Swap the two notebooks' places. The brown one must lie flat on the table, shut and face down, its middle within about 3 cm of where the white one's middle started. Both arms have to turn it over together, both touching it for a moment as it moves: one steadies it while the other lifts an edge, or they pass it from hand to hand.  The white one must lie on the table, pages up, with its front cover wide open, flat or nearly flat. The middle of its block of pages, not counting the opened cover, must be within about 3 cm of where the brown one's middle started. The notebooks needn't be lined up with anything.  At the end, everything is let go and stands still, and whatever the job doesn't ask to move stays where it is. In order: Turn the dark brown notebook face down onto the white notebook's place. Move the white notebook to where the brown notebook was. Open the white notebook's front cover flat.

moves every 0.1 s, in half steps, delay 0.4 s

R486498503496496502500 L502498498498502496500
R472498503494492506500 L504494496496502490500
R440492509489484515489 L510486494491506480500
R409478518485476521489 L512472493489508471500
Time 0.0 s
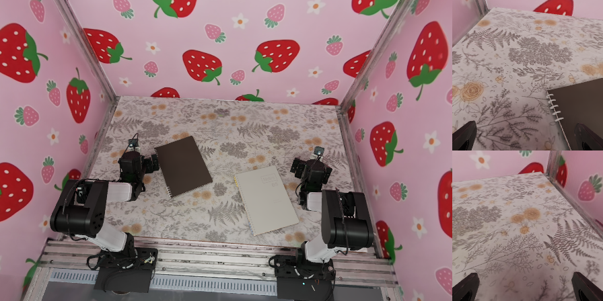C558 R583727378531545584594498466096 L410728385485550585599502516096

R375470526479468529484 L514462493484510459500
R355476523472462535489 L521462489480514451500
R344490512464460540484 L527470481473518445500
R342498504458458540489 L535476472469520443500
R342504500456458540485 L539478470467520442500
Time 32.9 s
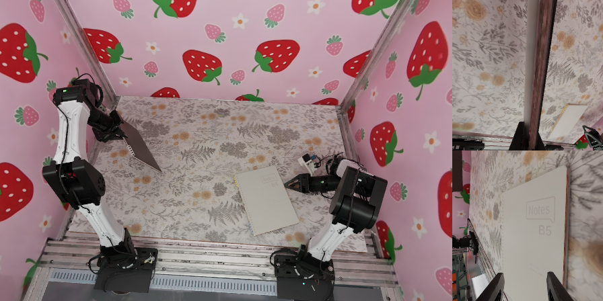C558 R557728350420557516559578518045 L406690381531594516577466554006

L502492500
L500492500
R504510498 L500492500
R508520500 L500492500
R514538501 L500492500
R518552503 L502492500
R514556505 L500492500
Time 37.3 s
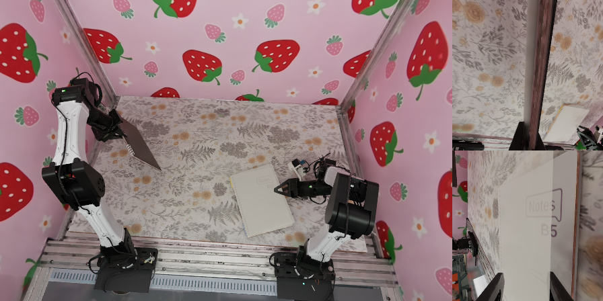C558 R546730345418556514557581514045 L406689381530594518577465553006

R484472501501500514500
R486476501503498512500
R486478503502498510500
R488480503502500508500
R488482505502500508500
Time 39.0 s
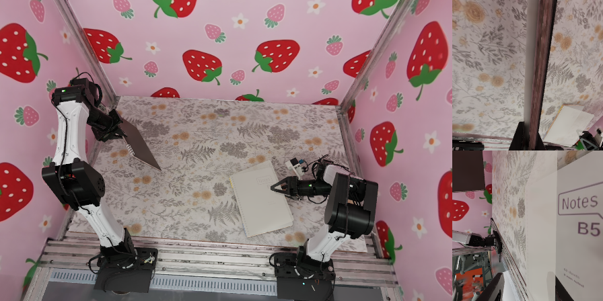C558 R542723344411544512546588511045 L406689381530594518577465553006

R500494502
R500494502
R500494502
R500494502
R500494502
R500496500
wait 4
R500502500500500502500
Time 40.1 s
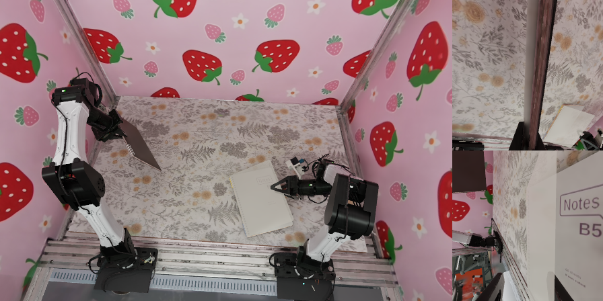C558 R542722344411544512546588511045 L406689381530594518577465553006

R500502500498500504500
R500506498498502508480
R500510498497502512480
R502516498496502510474
R504520496496502506484
R508518498500502498489
R512518497502502492500
R508516500502502492494
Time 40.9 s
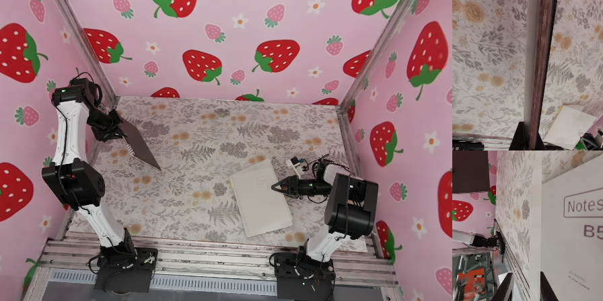C558 R541722345410541513543590511022 L406689381530594518577465553006

R504514500500504492500
R486500505498506496500
R471490511498508498500
R441480525496512502500
R420474540496518506499
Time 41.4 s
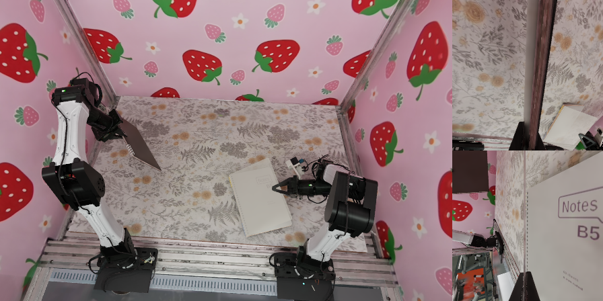C558 R541723345410542513544589512003 L406689381530594518577465553006

R399480555496524510499
R387484574495530512499
R382494588495536512499
R383494602499540512499
R383494608503544514499
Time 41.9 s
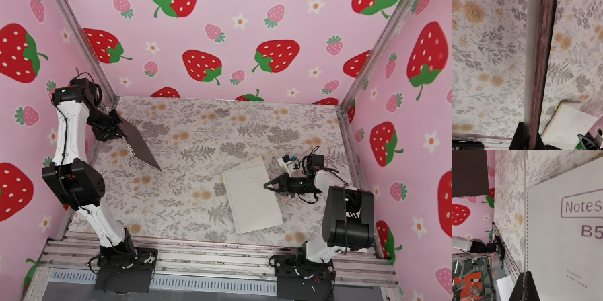C558 R529720347411544516545588511003 L406689381530594518577465553006

R383494610505546514499
R381488610509546516499
R379486612511548515499
R385492610511548515499
R391500605511546515499
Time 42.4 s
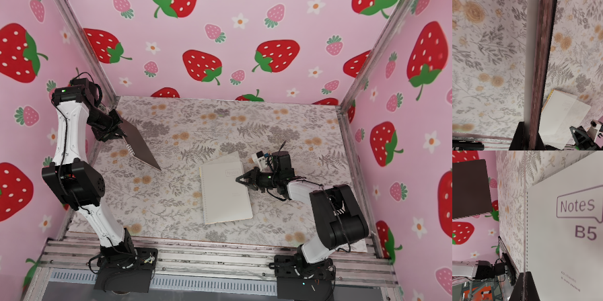C558 R502723355412542522543590500003 L406689381530594518577465553006

R410506594511544515499
R426512584509540514499
R455510566507534512499
R475508555504530508499
R496506542504524506499
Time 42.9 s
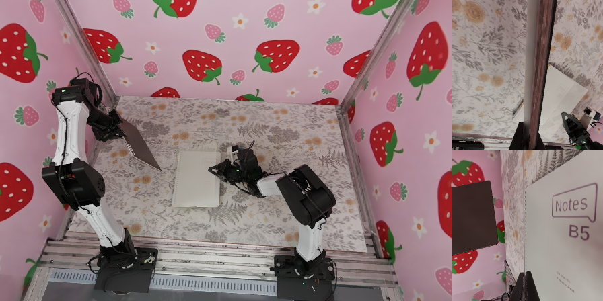C558 R476726369415538536539592496003 L406689381530594518577465553006

R504504536504520506499
R508504532504518506499
R507504530504518504499
R507502530504516504499
R509504530504516504499
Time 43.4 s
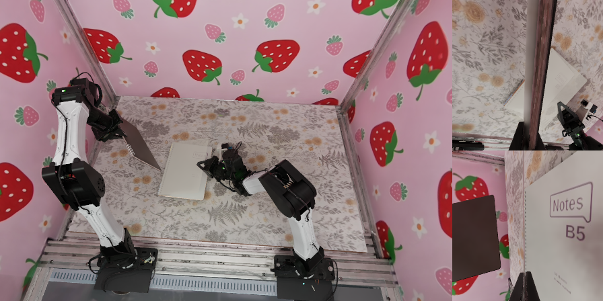C558 R469727373417535543536593494003 L406689381530594518577465553006

R509502530504516504499
R509502530504516504499
R509504530504516504499
R509502530504516504499
R507502530504516504499
R509502530504516504499
R509502530504516504499
R509502530504516504499
R509504530504516504499
R509504530504516504499
R507502526504514504499
R509502524504514502499
R509502524504514502499
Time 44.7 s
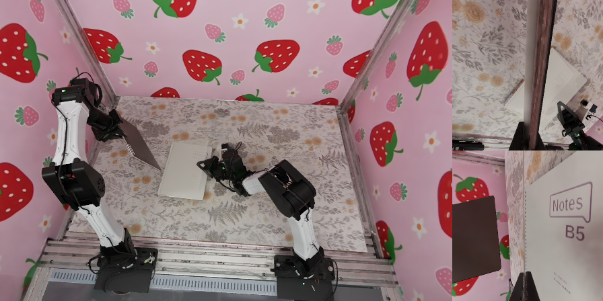C558 R468727374417535544535593493003 L406689381530594518577465553006

R509502524504514502499
R507502524504512502499
R507502522504512502499
R507502522504512502499
R507502522504512502499
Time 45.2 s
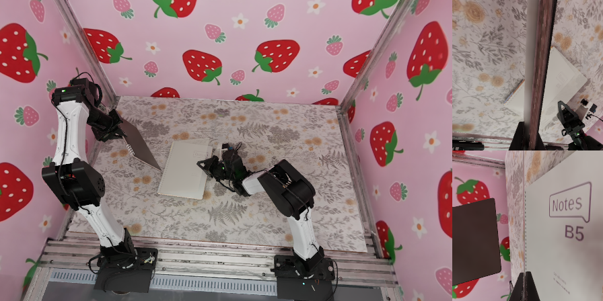C558 R469727374417534545535593493003 L406689381530594518577465553006

R507502522504512502499
R507504522504512502514
R507506520504510500506
R507510514504506498513
R504506510506502496508
R504508508506502492521
R506512506505500488515
R512510503505500482518 L504500498502506500495
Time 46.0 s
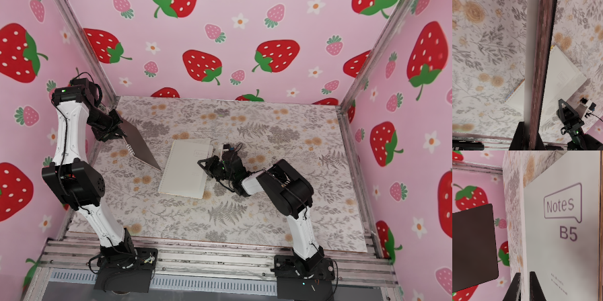C558 R469729376420535548535593490011 L406689381530594518577465553006

R516508501505498478511 L510500498504510502495
R532500498505498474510 L530498491512524505495
R546486498505496476505 L543492488520536509495
R570462495507496480500 L565484483531552515495
R598454495509496484500 L575476482537564518495
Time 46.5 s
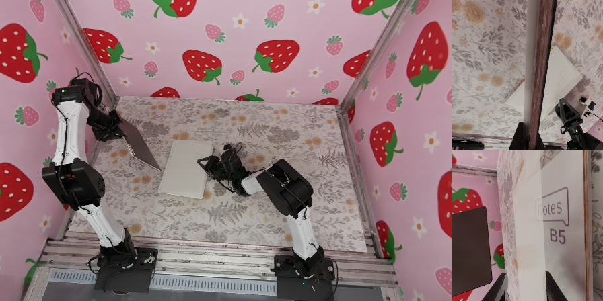C558 R471733376423542548541590487043 L406689380530594517577465553006

R626452488507496484500 L579472484541570520495
R635450477505492484500 L578470488545572522495
R641450467507486478506 L576470490545572524495
R644452457509482472506 L574468492547572524495
R652468445510476459510 L576468494549572524495
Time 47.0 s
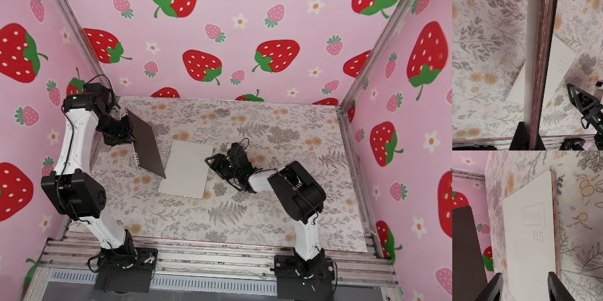C558 R482730377429550550550585487047 L419688375531593520589464527006

R657484434508474450508 L578470494551572524495
R661498426507472442511 L578474496551570522495
R660506420505470438508 L580476498553570521495
R660504420505468436511 L582480502555568519495
R656496422505466438508 L584482504557568519495
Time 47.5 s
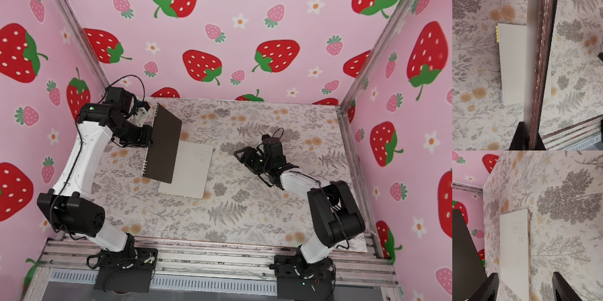C558 R516716376439557554564576492060 L439682367533590527592475470006

R655486428507466438511 L586484506561568517495
R655482432509464437507 L588484508563568515495
R653482433509464437511 L593486510565566513495
R653480435509466437508 L597488511567566511495
R635480439509466441509 L601494513570564509495
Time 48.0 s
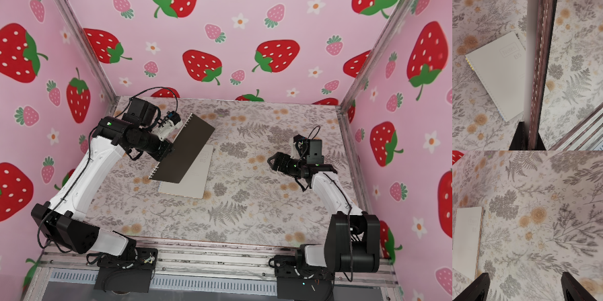C558 R548715367458574553586551498076 L455681360538587531572493431006

R620480448509466447505 L603498513572564507495
R582482460508468458505 L607502513574562502495
R557484471506472468500 L611502515576562500495
R523490481503478480500 L615506516578562496495
R507492488501484488500 L619508514578562492495
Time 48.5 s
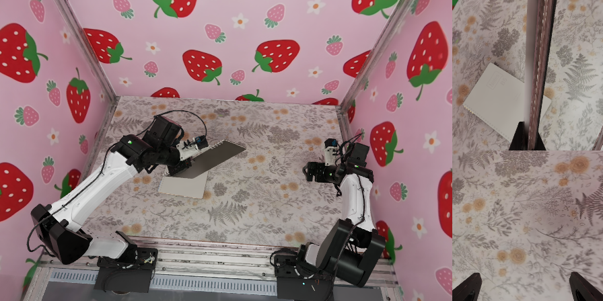C558 R584711357482582554598515509093 L474687351547582534528523407006

R498494490502488494500 L621514516578560490495
R496494492502492496500 L625520514578558488495
R496494492502494498500 L625524514575554486495
R496494492502494498500 L625520512575552482495
R496494492502494500500 L625514510573550478495
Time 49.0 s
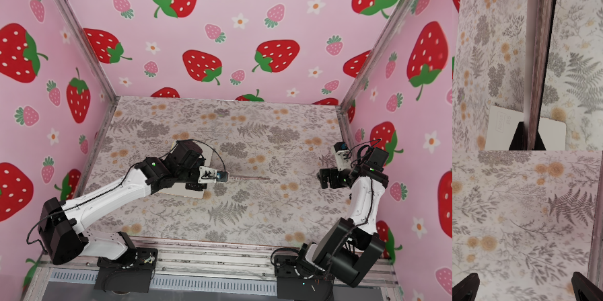C558 R592710354488583554598502518095 L491699344559573535486552416006

R496494492 L622516504571550479495
R496494492 L614510500567546479495
R496494494 L608504495561544479495
R496494494 L588490498551534478495
R494494494 L572480499541526478495
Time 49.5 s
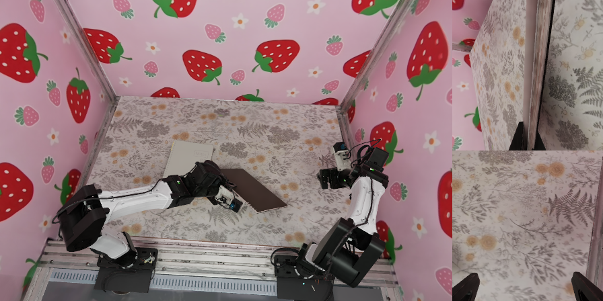C558 R592710354488583554598502519095 L508712341570563534461574445006

R494492496 L550466506531516478495
R494492496 L539460510523508479495
R494492496 L531458513517504479495
R494492496 L529462513515502481495
R494492496 L527466511513502481495
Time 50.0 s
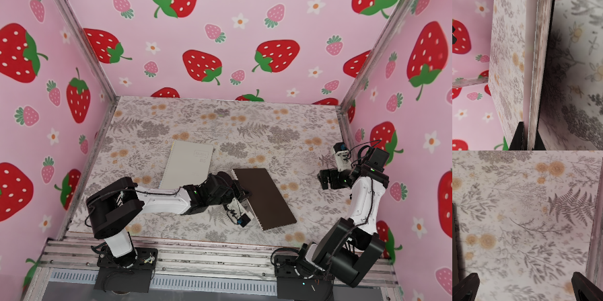C558 R592710354488583554598501519095 L521721338579553529452584476006

R494492498 L525468511511502483495
R494492500 L525468511511502483495
R494494500 L525470511509500484495
R494494500 L525470511509500484495
R494494500 L525470511509500484495
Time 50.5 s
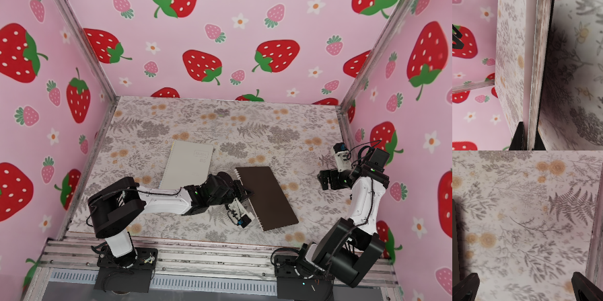C558 R592710353488584553598501520095 L522720338581551530453586480006

R494494500 L525470511509500484495
R494492500 L525470511509500484495
R496494500 L525470511509500484495
R498496500 L523470511509500484495
L520470509509500486495
L516470509507500488495
L514472507507500488495
L512474507506500490495
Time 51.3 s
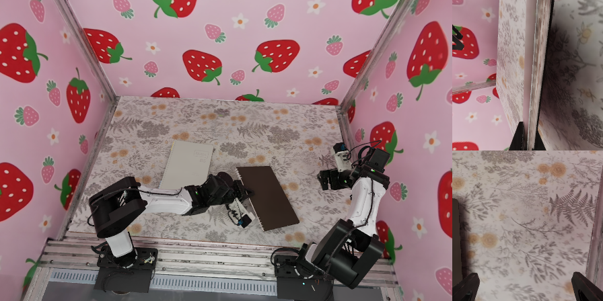C558 R591709353487583554598501521095 L523720338582550530454587481006

L512476507506500490495
L512478505506500492495
L510478506506500492495
L510478508506500492495
L510478508506500492495
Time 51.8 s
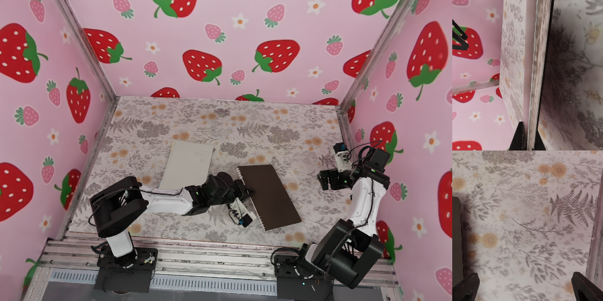C558 R591709353487583554598502521095 L523719339582548530456588482006

L510478508506500492495
L510478508506500492495
L510482508506500492495
L508488510506500492495
L505502512504500492495
L501516514504500494495
L497526512502500496506
L491532512
L489528513500498500514
L491522512
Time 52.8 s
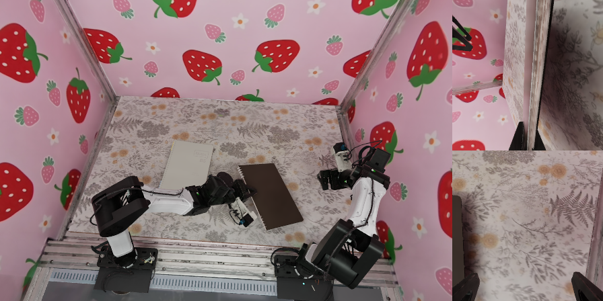C558 R591709353487583555598502521095 L525718339584545531458589483006

L492522508500498500513
L488534507498498506505
L484548505496498510517
L482552503495498512515
L480554503495498514522
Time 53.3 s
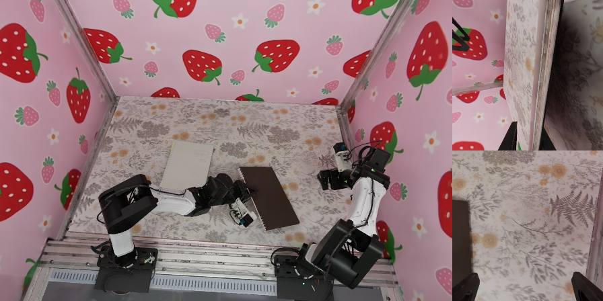C558 R591709353487583555598502521095 L526721340586541531462591485021

L480554501495498514515
L476552501495498514519
L472554499495496514512
L456552492495496514509
L441550489495496514500
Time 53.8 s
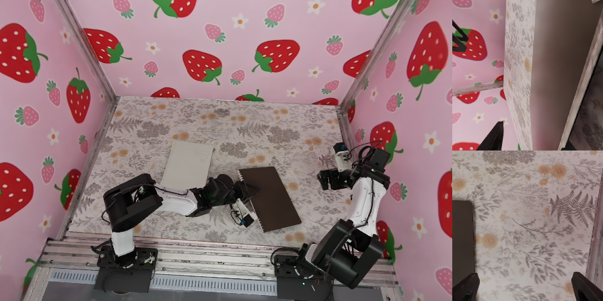C558 R591709353487583555598502521095 L526724341586542530461591486048

L429544485495496512500
L425522486496496508500
L431490487
L437470487
L446460495498490502500
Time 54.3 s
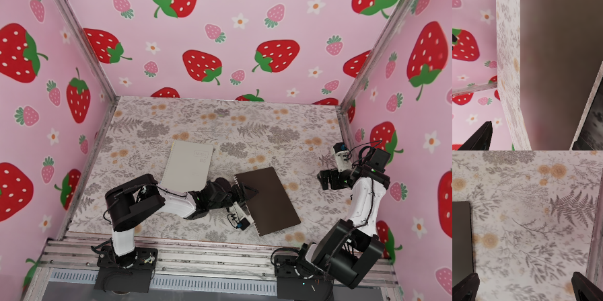C558 R591709353487583555598502521095 L522730339584546530457589484066

L448466501496484504500
L443502513488464507500
L433538523481444511500
L430562533474428509492
L432554541476418503492
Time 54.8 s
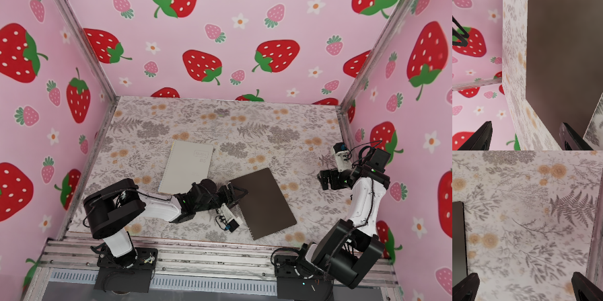C558 R591709353487583555598502521095 L513721337586540532463592486066

L430546551480412497492
L429544558482406495500
L425550560482404497494
L425544560482404497500
L425536560484404495495
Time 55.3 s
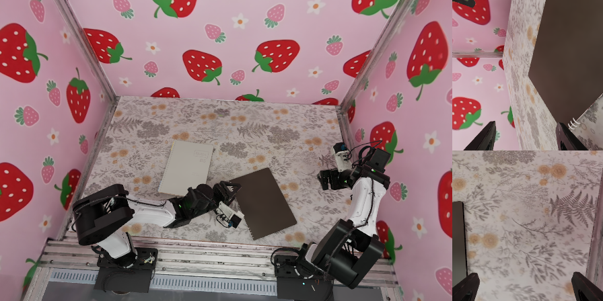C558 R591709353487583555598502521095 L508719341575538554474592471058

L419540554484404497500
L414548548484404501500
L410552542482404503500
L406550539484404505500
L400550535484406507500
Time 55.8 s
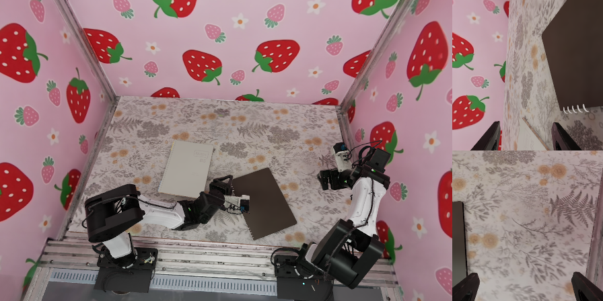C558 R591709353487583555598502521095 L502719352541537583508589456050

L393550531485406511500
L385548528483406513500
L379542526483406515500
L375536520483406517500
L374528512483410519500
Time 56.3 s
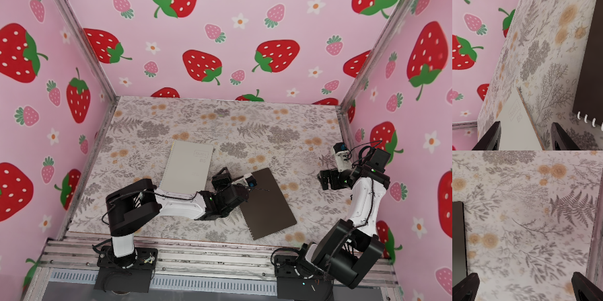C558 R591709353487583555598502521095 L499722361506543590540582458050

L376522506483414521500
L386516494483432525500
L395512483481448529500
L411506472484468533500
L427502472486482533500
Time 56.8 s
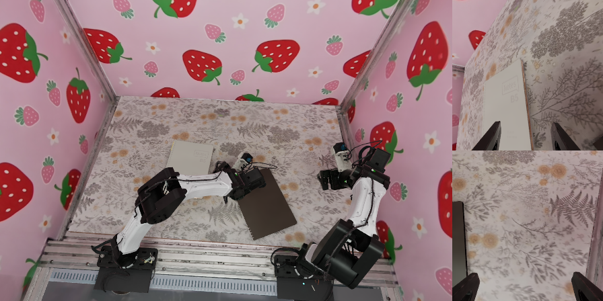C558 R591709353487583555598502521095 L493727372467554577568571479050

L435500473488490533500
L443498479488494533500
L447498483488496533500
L447498483490496533500
L449498484490498533500
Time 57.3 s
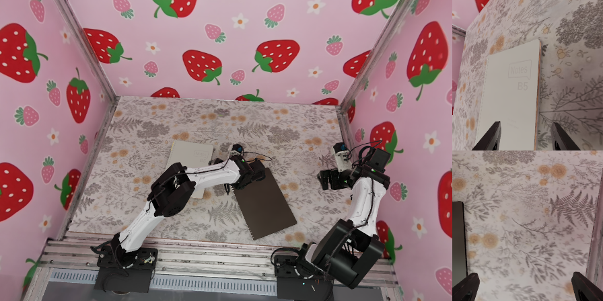C558 R591709353487583555598502521095 L486728374451559564574567495050

L449500484490498533500
L449500484490498533500
L449500484490498533500
L449500484490498533500
L449500484490498533500
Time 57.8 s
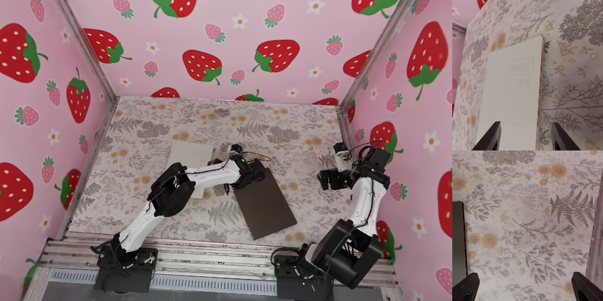C558 R591709353487583555598502521095 L485728373450559563574567495050

L449500484490498533500
L453498486489498531500
L457496488491500528500
L465492490493500522500
L472488491495500520500
L472490491495500518500
L474490491495502518500
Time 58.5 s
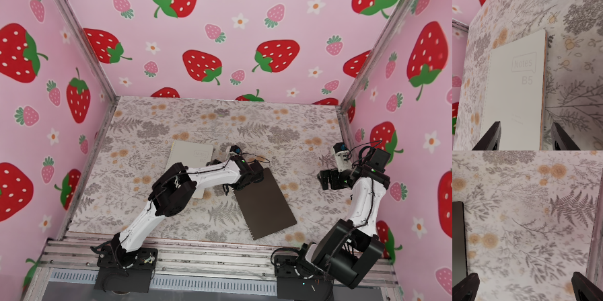C558 R591709353487583555598502521095 L483730372447558562571571495050

L474490491495502518500
L474490491495502518500
L474490491495502518500
L474490491495502518500
L476490491495502518500
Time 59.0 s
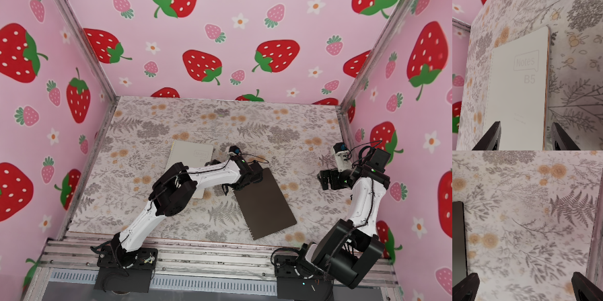C558 R591709353487583555598502521095 L482730372446557561569572495050

L478490493495500516500
L484490495495500512500
L486492495494500508500
L490494496496500506500
L492494496496500506500
L492494496496500506500
L491504488498502504500
